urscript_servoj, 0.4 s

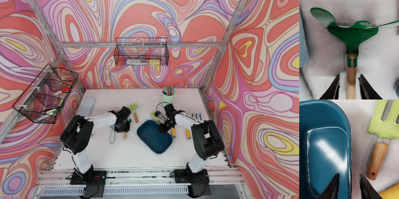R joints 20 96 56 -36 -19 -21, 294 -145 55, 11 38 -92, 68 -71 -21, 37. L joints -31 106 63 -38 -1 -31, 300 126 20, 13 -7 -99, 0 -100 7, 37. Camera -126 -54 899, 64 -1 -77, -1 -100 0
servoj([0.3418, 1.6758, 0.9693, -0.6219, -0.3238, -0.3619]) # right
rq_move(156) # right
servoj([-0.5373, 1.8522, 1.1040, -0.6640, -0.0151, -0.5479]) # left
rq_move(158) # left

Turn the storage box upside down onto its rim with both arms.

rq_move(255) # right
servoj([-0.5348, 1.7479, 1.2440, -0.8891, -0.0030, -0.5562]) # left
